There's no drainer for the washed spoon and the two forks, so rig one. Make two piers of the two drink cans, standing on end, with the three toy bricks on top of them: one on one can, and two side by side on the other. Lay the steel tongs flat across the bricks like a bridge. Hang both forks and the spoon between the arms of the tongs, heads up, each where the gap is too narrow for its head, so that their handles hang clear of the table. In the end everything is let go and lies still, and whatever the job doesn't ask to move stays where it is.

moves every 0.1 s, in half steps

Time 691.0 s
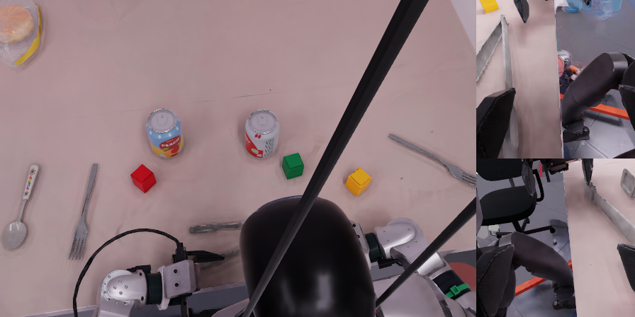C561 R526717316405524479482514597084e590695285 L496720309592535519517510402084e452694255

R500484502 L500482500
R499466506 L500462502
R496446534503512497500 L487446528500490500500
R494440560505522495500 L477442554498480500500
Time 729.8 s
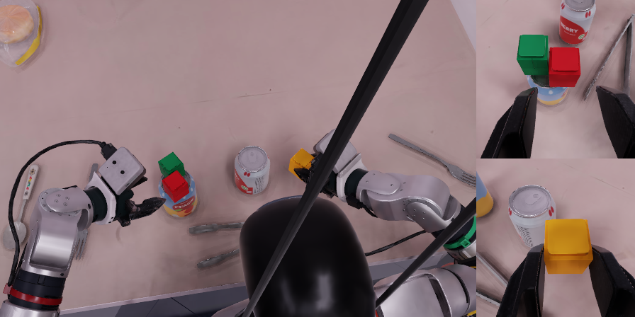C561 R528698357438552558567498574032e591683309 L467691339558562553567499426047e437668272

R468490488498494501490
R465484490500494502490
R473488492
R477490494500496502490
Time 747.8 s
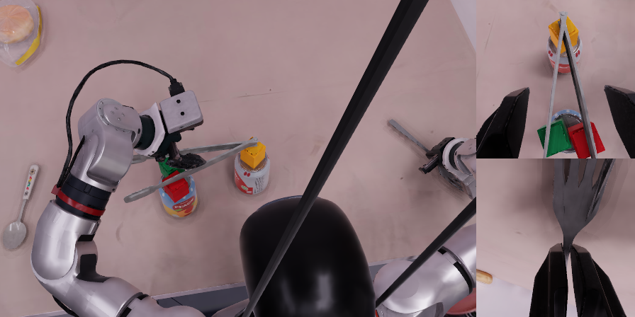C561 R594722377489584553425527440006e590655317 L484681354561573529535508407061e445659300

R483524484494524501520
R489520485494510501520 Le497490495
R491506496498500500514 Le497490495
R488504499
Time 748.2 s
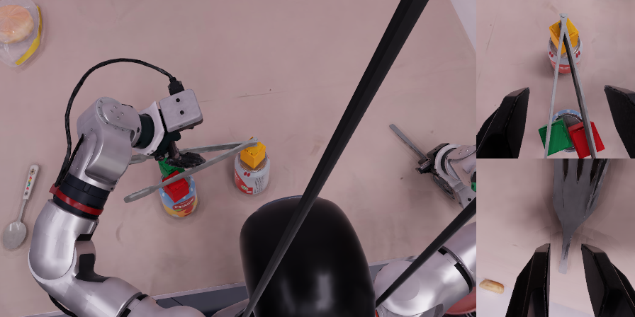C561 R593725375494585552420526447025e590654317 L484680354561573530535509407061e445658300

R490502500 L500504498
R490502500
R492502500
R494502499
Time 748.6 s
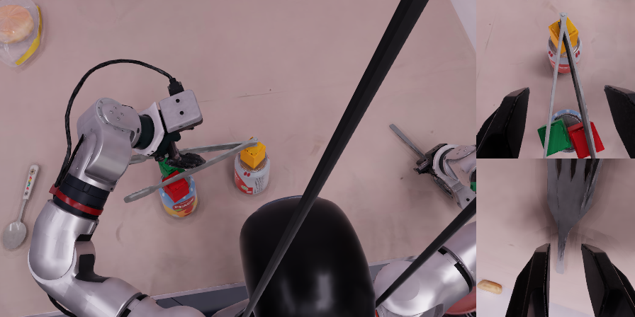C561 R592725375493586551420526446025e590654317 L484681354561573529535508407061e445658300

R496500499
R501496494497500503500
R509492488497500505500
R518486476491500510520
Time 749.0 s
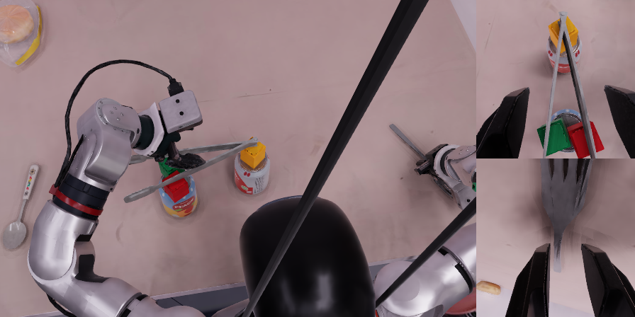C561 R592724373490586550419522445030e590653316 L483681354561573529535508407061e445658300

R524482469489500514520
R527480465486500515511
R527482465489500514500
R524484469489500512500
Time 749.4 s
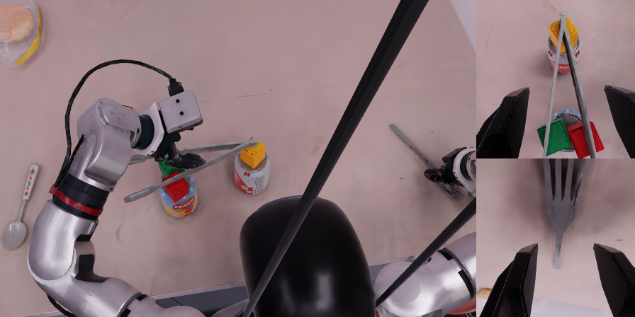C561 R596721368482588544418510444045e592652313 L483681354561573529535508407061e445658300

R517492479492500506500
R514494485495500505500
R514494485495502505500
R516492483495502505500
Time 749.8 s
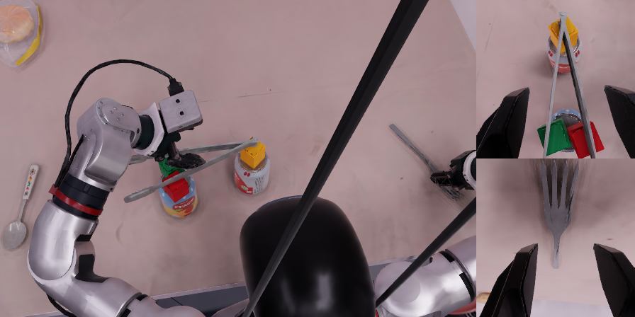C561 R597719365478589541417505444045e593652311 L483681354561573529535508407061e445658300

R516492485495502505500
R516492485495500505500
R516494485495500503500
R515494487495502503500
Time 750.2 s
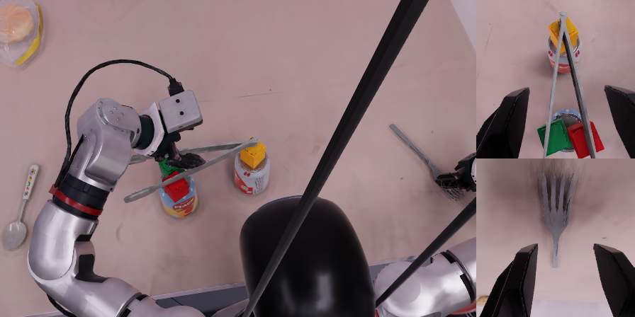C561 R599718363475589538417501444045e594651310 L483681354561573529535508407061e445658300

R510498492
R507498496
R507500497
R507500497
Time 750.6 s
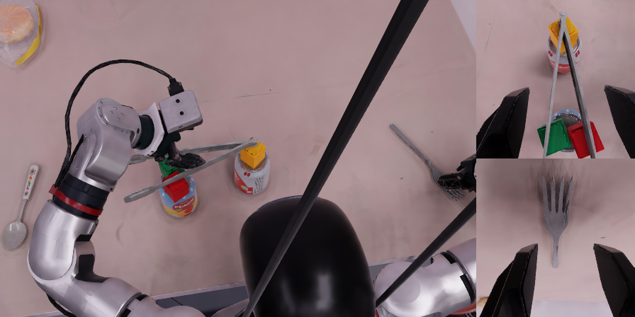C561 R599717362474589537417499444045e594651310 L483681354561573529535508407061e445658300

R507500497
R505502497
R505502497
R505502497
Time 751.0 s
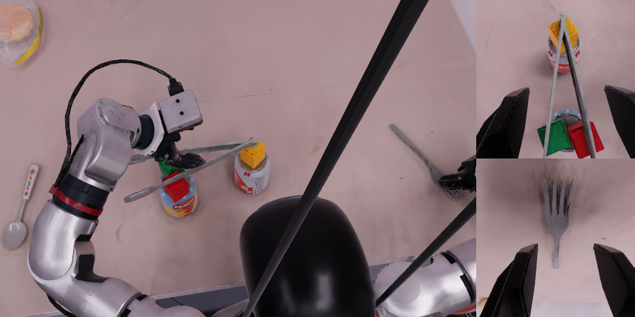C561 R600718362474589537417499444045e594651310 L483681354561573529535508407061e445658300

hold
hold
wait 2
R501510502
R501520506
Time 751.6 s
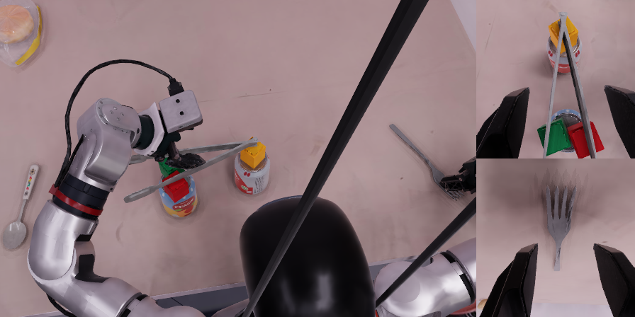C561 R600719362475590536417499444045e594652311 L483681354561573529535508407061e445658300

R500526510
R496524516
R499518514
R499514512
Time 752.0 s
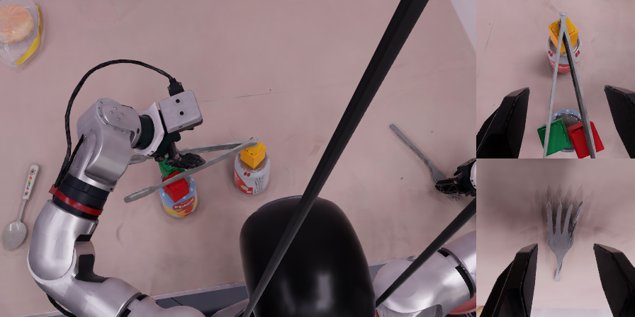C561 R600723363474590536417499444045e592655314 L483681354561573529535508407061e445658300

R500512510
R498512508
R498510510
R498510508
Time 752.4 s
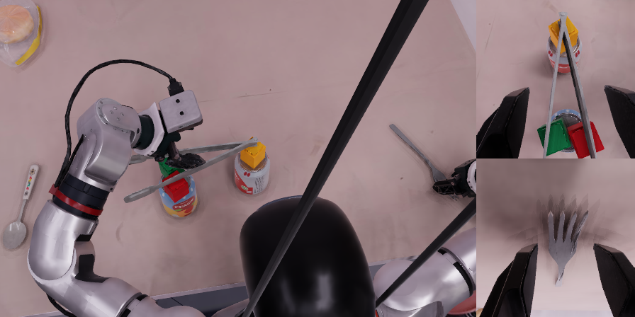C561 R600726364474590536417499444045e592657315 L483681354561573529535508407061e445658300

R498510508
R498506508
R496506507
R495506503
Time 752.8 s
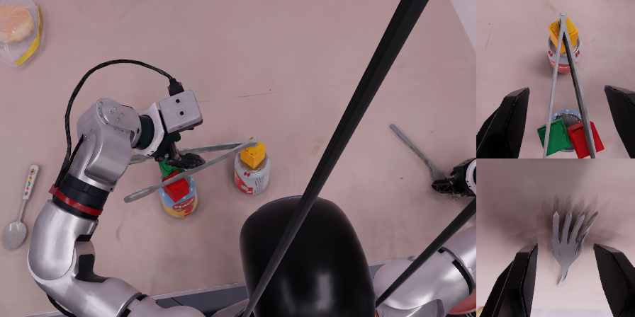C561 R600727365475589537417500444045e591658316 L483681354561573529535508407061e445658300

R496506501500502500460
R497506497498502500460
R493506494498500501469
R493506494497498503477
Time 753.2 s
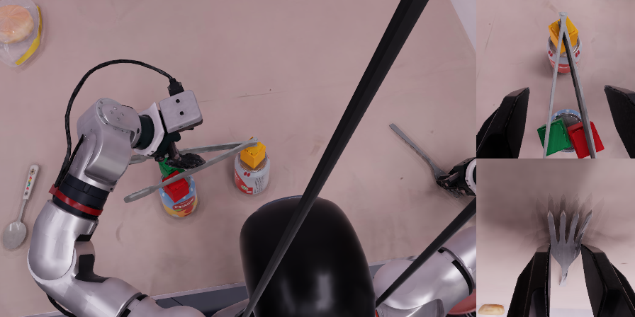C561 R600727366476589539417502445024e591658316 L483681354561573529535508407061e445658300

R493506494497498503477
R495506495498500501477
R495504495
R495506495
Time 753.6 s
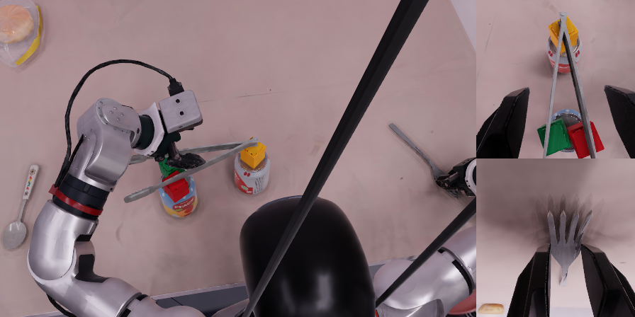C561 R600727366475589539417501445024e591658316 L483681354561573529535508407061e445658300

R497504495
R499504498
R497504495
R497504497
R497504497
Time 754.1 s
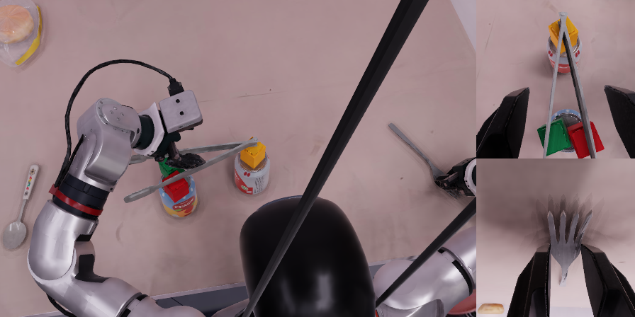C561 R600727366475589539416501445024e591657316 L483681354561573529535508407061e445658300

R499504496
R499504498
R499490496 L496502491501504502500
R499474498 L494502480504510507500
R486462499498504501490 L490504463507518514500
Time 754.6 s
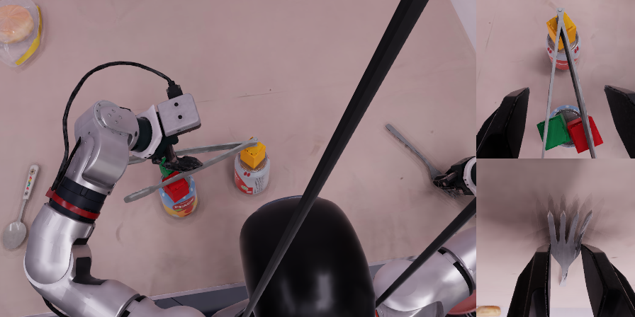C561 R598725365474589537417498445024e592656315 L482681352560574529532511406061e444658298

R481456502499512504490 L487506450510526519500
R457468500494524509490 L483510442513530522500
R436478501491532512490 L481512442515532522500
R444486503495524511490 L489508458513524515500
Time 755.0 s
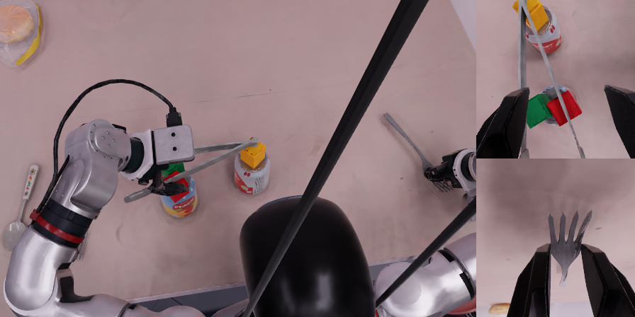C561 R591719365475589537410493457024e592651312 L478682342555580525515520403061e440657290

R439482504494524515490 L488508462513524515500
R434472509496528518490 L485512459514526518500
R438470510496524516490 L484512465510522517500
R437468508496524518490 L485514468512524517484
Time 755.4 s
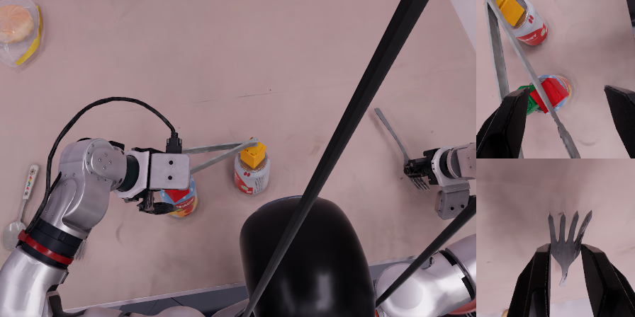C561 R582717365474589537406484470024e592649312 L476684336551583524501528404061e439656283

R430462508494526517490 L479518468514524518484e498480456
R432460511496522518490 L478518470513522515492e499480459
R430458508493522519490 L482522471511524515500
R426452507493522521490 L482526471509524514500
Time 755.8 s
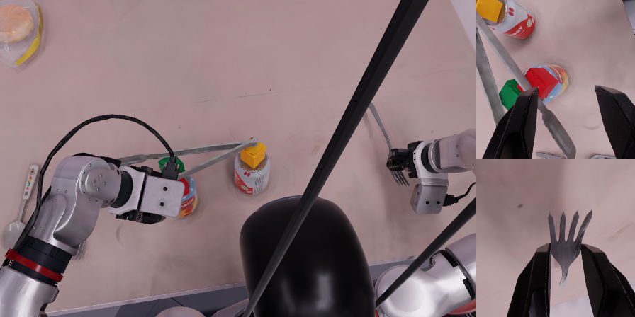C561 R571712365472589536404475488024e591647312 L471687331544586525483536408046e438652275

R426452507493520521490 L477524474510520517500
R427448505493520521490 L477524476510522517500
R425444505491520520490e497498505 L475528476510522517500
R427442505493520521490 L474528478510522517500
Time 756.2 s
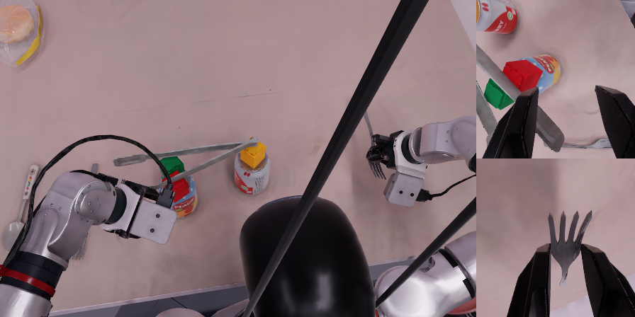C561 R560706364468589533406465503024e590646313 L467690327538589527467540414046e439649270

R422436506493518523490 L472528481510520517500
R420428508493518523490 L469528482510520517500
R425432505491518522490 L469530482508520516500
R428432501488518524490 L469532484508520516500
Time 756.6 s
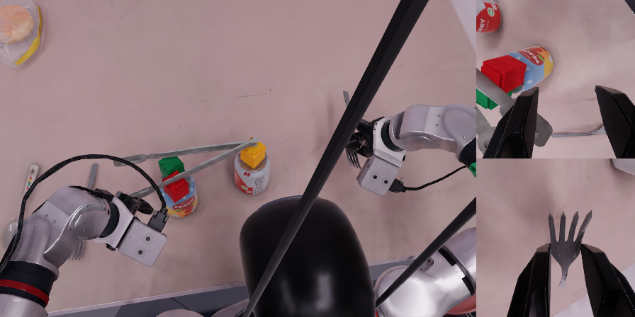C561 R548697364462588530411456516024e589645315 L462694324532590529452542423046e440647267

R428432499486518523490 L466532486510520519500
R431432498486518523490 L464532487508518518500
R433430496484518523490 L464534487508520518500
R431428496484518523490 L462534489508520520500
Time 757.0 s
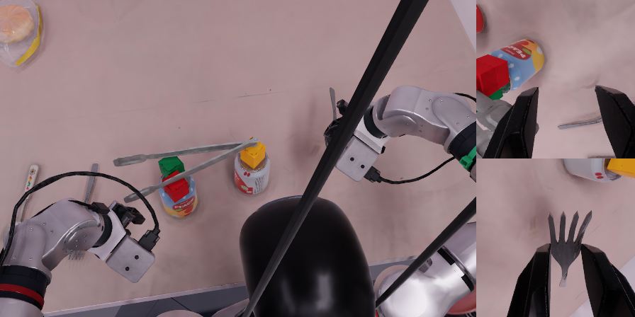C561 R538688364456586525419449531024e586642317 L457698324526591533437542434046e441646266

R433430495484516523490 L462534489506518520500
R436428493482516523490 L459534490506518520500
R434426491480514522490 L459536492506520520500
R440428494482514523490 L461534493504518517500
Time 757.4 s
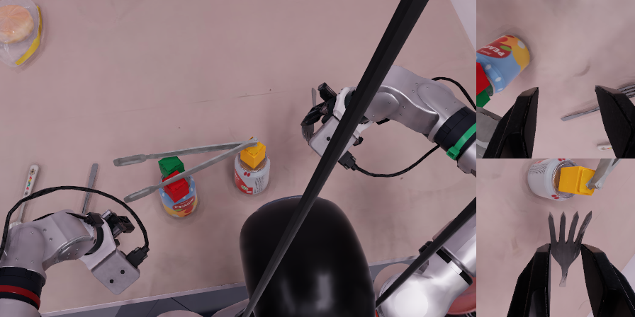C561 R527679362449584519428446544024e582640320 L451703323520591536424537447046e441647266

R442428494480516522490e478492515 L460534495504520519500
R438426492478516524490e474492516 L456534496505520522500
R442428492482512523490 L460532497504518519500
R443426491480512522490 L457532498504520519500
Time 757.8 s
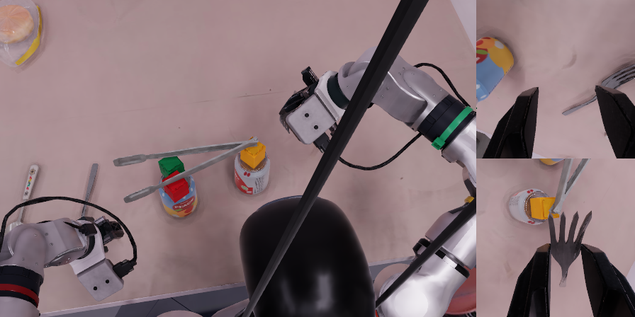C561 R517670361442581512438447557024e577638323 L445707324514591539414531459046e440648267

R441424490478514524490 L455534500505524522500
R449432490481512520490 L460530497502518519500
R451434489478514522490 L456528502503520521500
R444430485472514524490 L453530507505524524500
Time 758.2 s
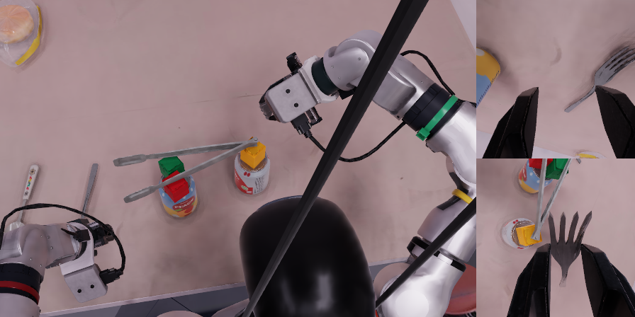C561 R510663360436577507446449568024e572636325 L441710326511591541407524472046e439649268

R454440487479510520490 L458526502502518519500
R454440487477510519490 L454524504501520521500
R448436484472512522490 L451526507503526523500
R437432479465514525490 L442530511504532528500
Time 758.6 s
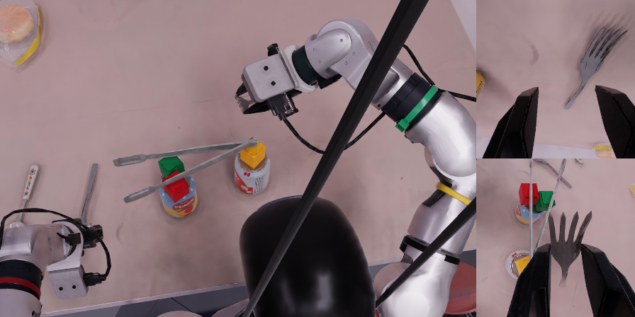C561 R501656358430571499456457579024e565634326 L434714328507590543402513488046e438652270

R441432480463514526490 L438528512503534530500
R443438480461514524490 L453520505501522521500
R447442479464514522490 L472512497499508512500
R465454483475508517490 L486508490
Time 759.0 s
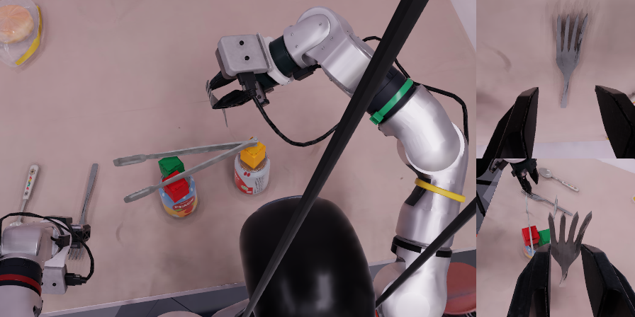C561 R489649355422561490468474591024e556633327 L428716331503589545400501503046e438655272

R471458485477508517490 L492508492
R471462485478506515490 L494508490
R469466484476506515490 L492506490
R478470489485506513490 L496506493
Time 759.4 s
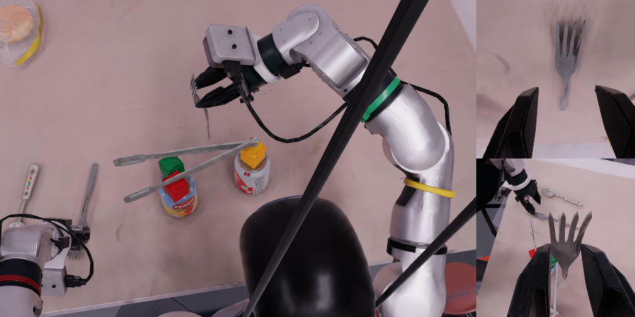C561 R484646353418555486474485595024e552633328 L427717330503589545400501503046e438655272

R482472490487504511490 L497502497
R484476488488504509490 L497500497
R482478490486504509490
R484478490486504509490
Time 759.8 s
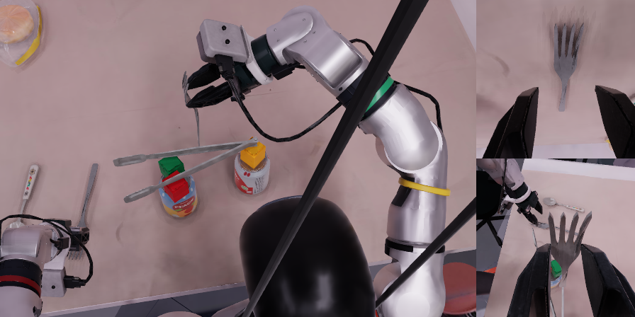C561 R481646353416551485477492597024e550633328 L427717330502590544400501503046e438655272

R482478488487502511490
R484476488487502511490
R488478489492500508490
R494478490497500505490
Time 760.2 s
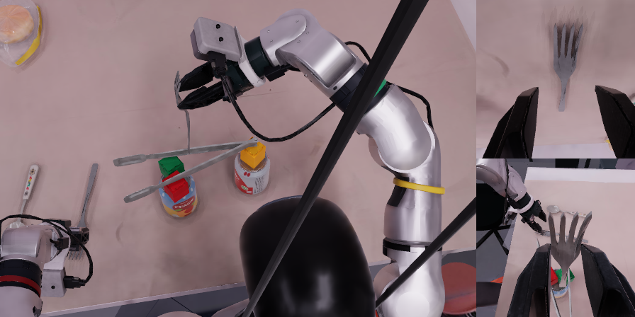C561 R479645352414548483479498598024e549633328 L427717330502590544400501503046e438655272

R499480494
R500480492
R500480492
R500480492
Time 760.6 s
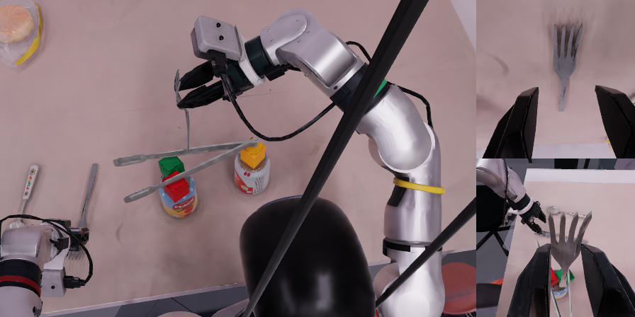C561 R479645352414547483480498598024e549633328 L427717330502590544400501503046e438655272

R499484494
R501488496
R500492498
hold
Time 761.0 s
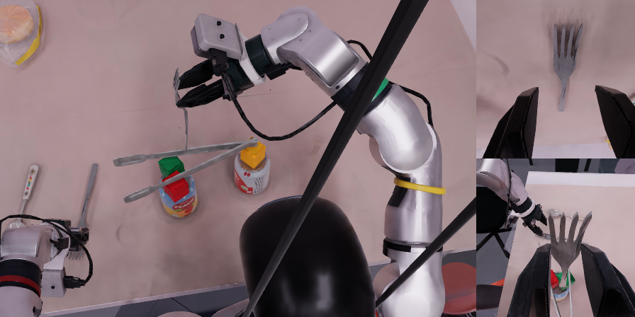C561 R479643351413547483479497598024e549633328 L427717330502590544400501503046e438655272

hold
hold
hold
R498508500
R499516498
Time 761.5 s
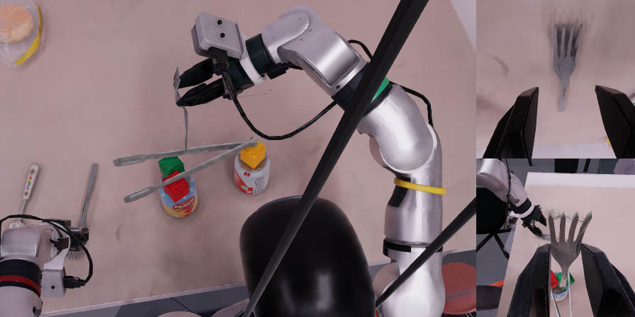C561 R479643351413546483480497598024e549633328 L427717330502590544400501503046e438655272

R497532495500496500490
R495544495
R499560498500490500490
R506572499500486500490
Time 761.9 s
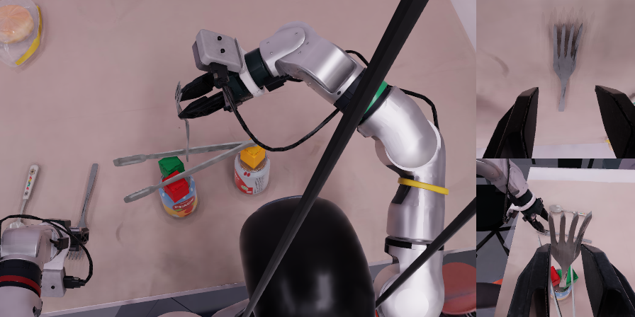C561 R479650351413546481478498597024e552636330 L427717330502590544400501503046e438655272

R510572502502486500490
R515574506504488499490
R519574508504488499490
R519570508504488499490
